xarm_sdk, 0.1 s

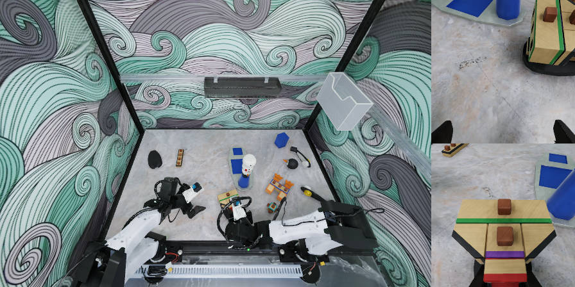R 160 -16 72, 81 29 -51, 34 -94 0, 31. L 205 147 70, 39 -66 -64, -87 -50 0, 98. Camera -138 68 869, 66 -1 -75, 0 -100 0
right.set_servo_cartesian([160.3, -16.0, 72.3, 179.6, -59.4, 20.1])
right.set_gripper_position(266)
left.set_servo_cartesian([205.3, 147.2, 70.1, -179.7, -50.1, -60.2])
left.set_gripper_position(845)

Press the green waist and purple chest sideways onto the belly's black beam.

right.set_servo_cartesian([160.4, -17.5, 67.4, 180.0, -59.9, 19.1])
right.set_gripper_position(0)
left.set_servo_cartesian([205.3, 147.2, 70.0, -179.7, -50.1, -60.1])
left.set_gripper_position(850)
